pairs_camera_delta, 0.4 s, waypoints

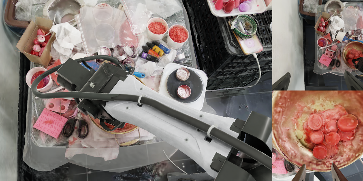R -68 59 609, -5 24 97, 91 41 -5, 42. L -300 -35 373, -7 -19 98, 100 -8 6, 92. Camera 678, 5 -30 -95

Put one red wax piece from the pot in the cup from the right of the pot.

R: position x=-1 y=+15 z=+19 rotation rx=-2.1 ry=+0.4 rz=+0.4 grip=+1 | L: position x=+0 y=+0 z=+0 rotation rx=+0.1 ry=+0.0 rz=+0.0
